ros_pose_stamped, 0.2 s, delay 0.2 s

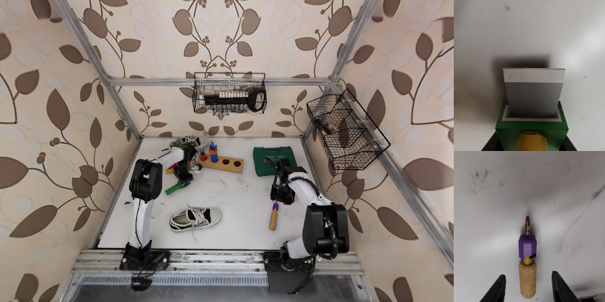R 242 -294 86, 1 -1 -100, -31 -95 1, 46. L 380 203 21, -14 17 -98, -79 -62 1, 44. Camera -123 -57 912, 63 1 -77, 1 -100 -1
right_pose: {position: {x: 0.2424, y: -0.2944, z: 0.0864}, orientation: {x: 0.988, y: -0.155, z: 0.004, w: 0.004}}
right_gripper: {position: 0.0464}
left_pose: {position: {x: 0.3798, y: 0.2030, z: 0.0206}, orientation: {x: -0.893, y: 0.436, z: 0.100, w: 0.045}}
left_gripper: {position: 0.0438}

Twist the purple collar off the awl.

right_pose: {position: {x: 0.2425, y: -0.2944, z: 0.0866}, orientation: {x: 0.988, y: -0.155, z: 0.004, w: 0.004}}
right_gripper: {position: 0.0467}
left_pose: {position: {x: 0.3787, y: 0.2032, z: 0.0552}, orientation: {x: -0.891, y: 0.440, z: 0.102, w: 0.045}}
left_gripper: {position: 0.0000}
